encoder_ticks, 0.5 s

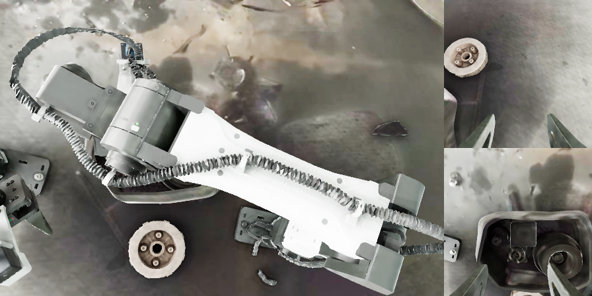R joints 78 99 88 -70 13 59, 109 47 156, 25 12 -96, 32 -95 -3, 65. L joints -110 19 29 -58 15 16, -95 153 127, -46 -52 -71, -75 66 1, 57. Camera -1 -4 703, 20 -16 -97, 22 -95 21
2934,3171,3053,1252,2194,2716,65,800,2265,2382,1389,2221,2226,57

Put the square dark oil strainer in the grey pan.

2963,3127,3024,1201,2194,2750,64,800,2265,2382,1389,2221,2226,57
